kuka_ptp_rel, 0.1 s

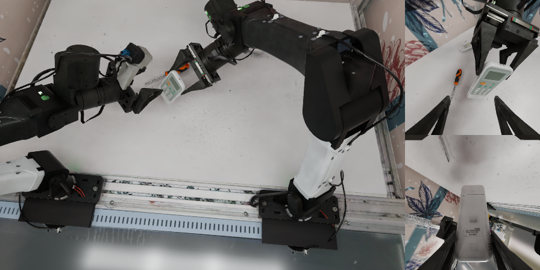R joints 33 107 81 -48 -54 80, 255 21 155, -31 77 -56, -71 -58 -40, 56. L joints -36 57 28 -1 9 11, 248 91 159, 60 -63 -49, -76 -65 -10, 73. Camera -112 -70 700, 39 3 -92, 8 -100 0

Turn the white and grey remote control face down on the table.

R: PTP_REL {A1 0.78, A2 -0.98, A3 -0.85, A4 0.41, A5 2.57, A6 -2.62}
R: GRIP(39.7)
L: PTP_REL {A1 -0.35, A2 1.56, A3 2.11, A4 -2.56, A5 -1.78, A6 -3.41}
L: GRIP(73.5)
